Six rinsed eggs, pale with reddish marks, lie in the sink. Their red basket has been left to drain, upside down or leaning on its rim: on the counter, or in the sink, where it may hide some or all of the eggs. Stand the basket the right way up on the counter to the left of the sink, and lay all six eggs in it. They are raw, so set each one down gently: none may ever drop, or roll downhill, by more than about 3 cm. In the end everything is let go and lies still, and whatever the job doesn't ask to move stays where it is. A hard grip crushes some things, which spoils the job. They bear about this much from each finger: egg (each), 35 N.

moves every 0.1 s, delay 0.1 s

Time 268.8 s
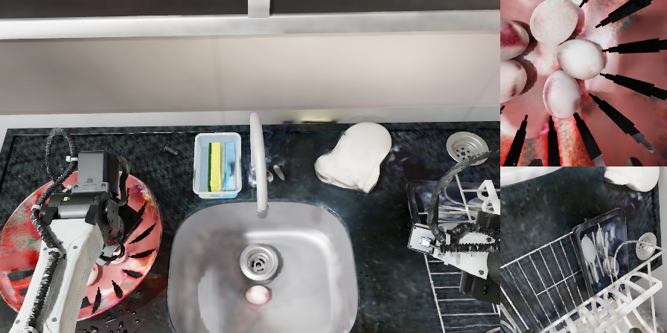C561 R577648302503588548525453585056 L440696324484596523557490581052

L548450476502528503500
L546458476503526503500
L544464477504525503500
L531471481504519502500
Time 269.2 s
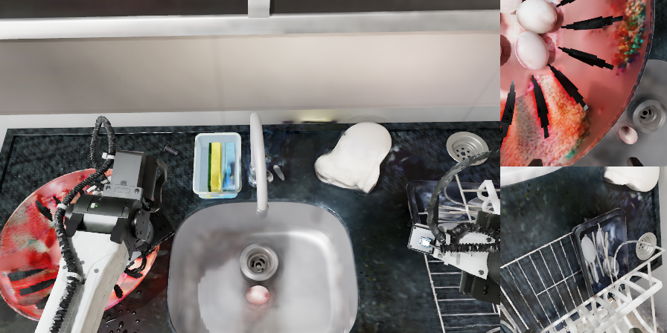C561 R577648302503588548525453585056 L458685318489595528581493558052

L530480481504519502505
L531488481504520503505
L525490483504516502500
L524499483504517503500
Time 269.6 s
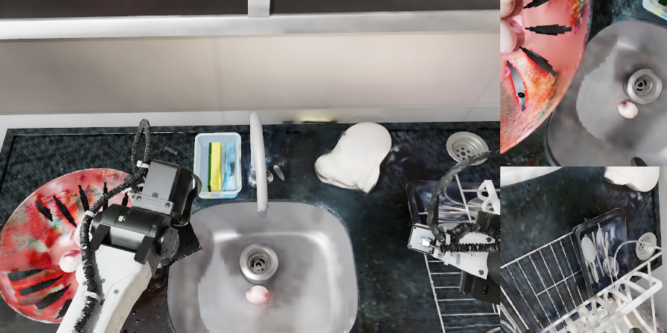C561 R577648302503588548525453585056 L469683314493595529592495539056

L523505485504518503500
L517503490505515502500
L521506495507517501500
L520511498509519500500
